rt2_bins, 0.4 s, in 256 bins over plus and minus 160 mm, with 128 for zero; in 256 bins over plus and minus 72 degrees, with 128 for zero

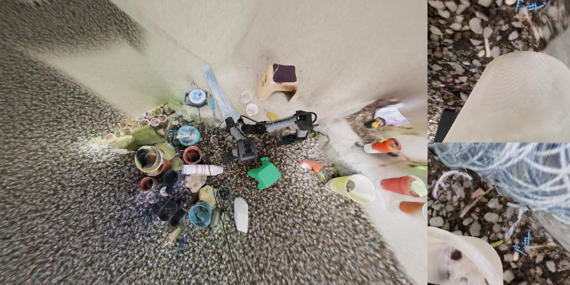R 195 161 293, 40 34 -85, 42 -89 -16, 6. L 163 201 286, -2 -37 -93, 100 7 -5, 36. Camera -78 473 1327, 22 -6 -97, -28 -96 0

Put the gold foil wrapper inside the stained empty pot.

0 128 128 128 128 128 128 255 128 128 128 128 128 129 125
